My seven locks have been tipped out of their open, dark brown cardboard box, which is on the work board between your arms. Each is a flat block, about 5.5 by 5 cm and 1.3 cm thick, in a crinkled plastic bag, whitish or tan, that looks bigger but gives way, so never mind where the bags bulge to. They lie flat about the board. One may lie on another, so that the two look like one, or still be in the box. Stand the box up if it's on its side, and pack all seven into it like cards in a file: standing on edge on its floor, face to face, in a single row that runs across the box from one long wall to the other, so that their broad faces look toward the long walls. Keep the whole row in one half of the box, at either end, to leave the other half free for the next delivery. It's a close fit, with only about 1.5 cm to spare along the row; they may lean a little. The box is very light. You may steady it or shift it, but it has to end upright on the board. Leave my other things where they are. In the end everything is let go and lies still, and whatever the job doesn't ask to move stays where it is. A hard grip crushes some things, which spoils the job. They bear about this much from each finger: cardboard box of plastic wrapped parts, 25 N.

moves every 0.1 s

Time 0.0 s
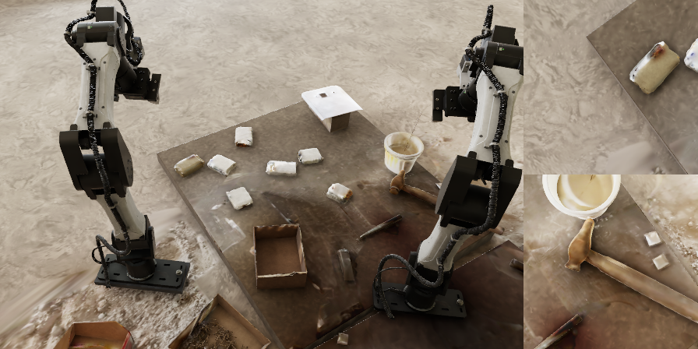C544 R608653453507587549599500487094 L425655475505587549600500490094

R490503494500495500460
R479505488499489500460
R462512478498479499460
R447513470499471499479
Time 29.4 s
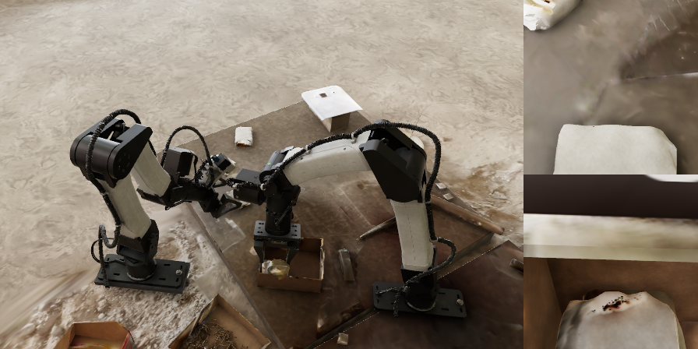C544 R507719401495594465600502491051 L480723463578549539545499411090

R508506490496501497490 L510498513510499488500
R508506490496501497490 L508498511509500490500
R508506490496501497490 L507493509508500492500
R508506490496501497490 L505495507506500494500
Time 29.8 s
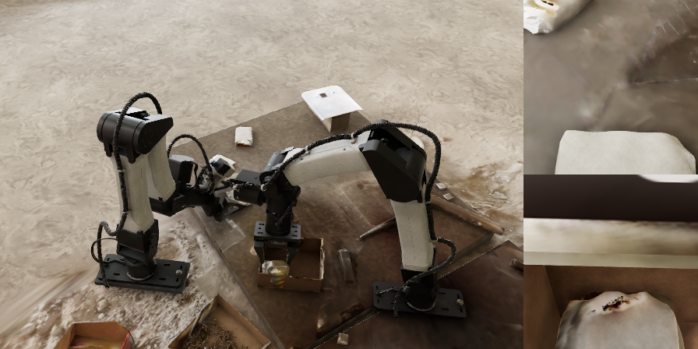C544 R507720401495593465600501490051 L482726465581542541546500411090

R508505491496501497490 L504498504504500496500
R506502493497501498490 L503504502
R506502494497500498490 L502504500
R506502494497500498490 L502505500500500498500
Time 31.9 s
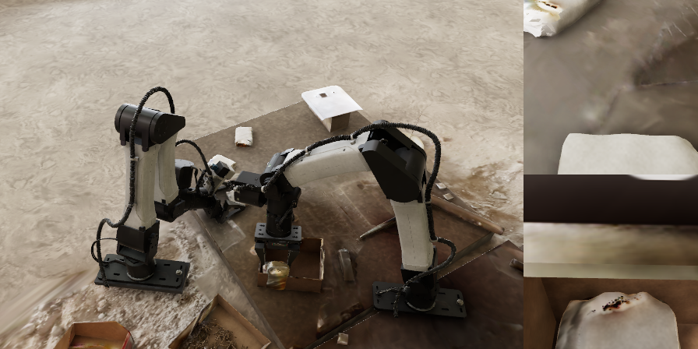C544 R507720401496593465600501490051 L483728466582538543546500411090

R502501499499500499514 L499501498497500501460
R499500505502499501506 L499498498497500501460
R499499505 L499497499498500501460
R497499507503499501500 L499498499498500501475
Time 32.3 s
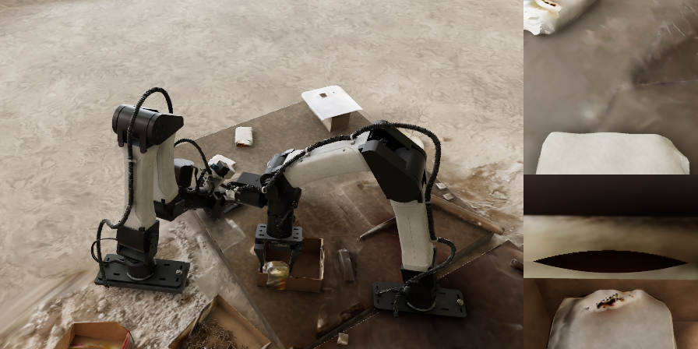C544 R508720400496593463599500490057 L483728465582539542546499411056

R497499507503499501500 L500499499499500501475
R497499507503499501500 L500498500500500501475
R497494508503499503500 L500498500
R497489509504499504500 L500498500
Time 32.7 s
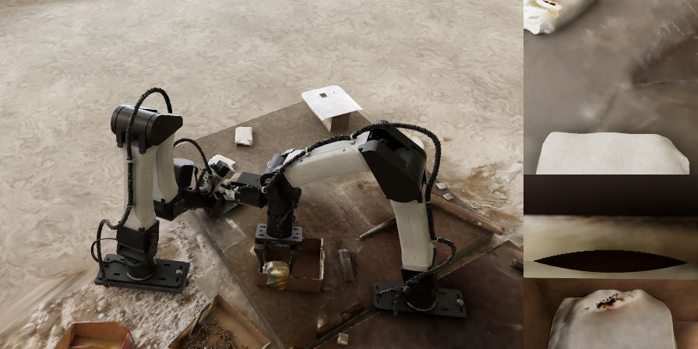C544 R508720400496593463599500490057 L482728465582540542546499411056

R496480510505499506500 L502469505508500498490
R496470512507500508500 L504441509515500495490
R497459517510499506500 L502424503517497495490
R499449521513499503500 L500424494514495498490
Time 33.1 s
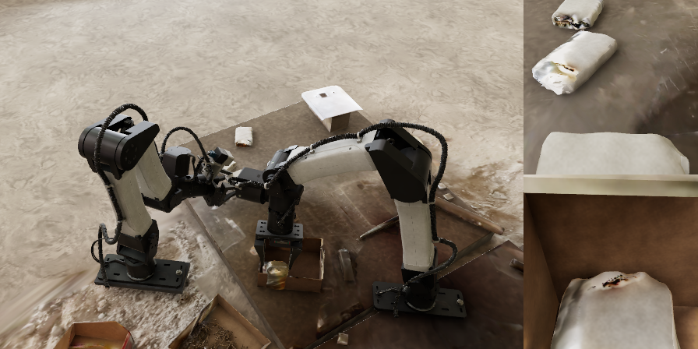C544 R507717400494593464599503490057 L483715467582533546547506412056

R508450534517498498500 L495455476498489506490
R521455544520498493500 L490485465483483513490
R541464554523496492500 L485514460469477524490
R555470564525494494500 L478529460462472532490
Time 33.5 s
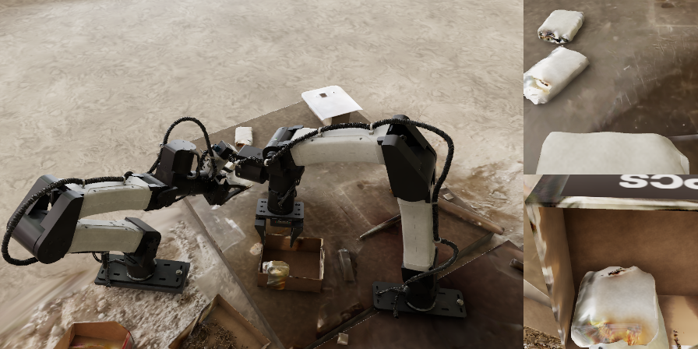C544 R510706410495597476600502491057 L485701451575545547552503414056

R563476570527492496500 L474519463465468533490
R566483570527490496500 L470503465472465531490
R564491570526488494500 L480486473479464526490
R559494572526487495500 L492478480483463521490
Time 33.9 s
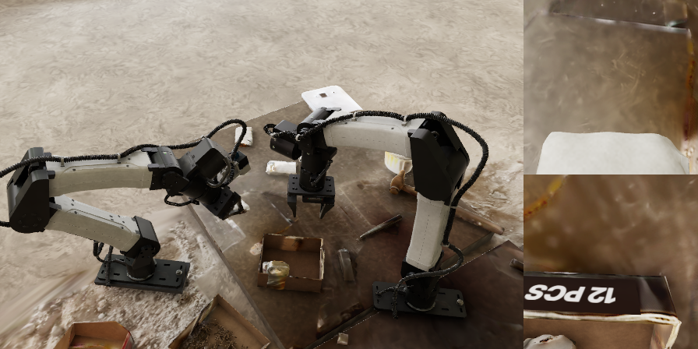C544 R529703428499600493600501494057 L482703435543582538568498427056

R546492579527486497500 L508479487483463518490
R537488583528486499500 L520481489483464515490
R522485590530485500500 L530481489483465511490
R514484593530486499500 L536481486482468509490
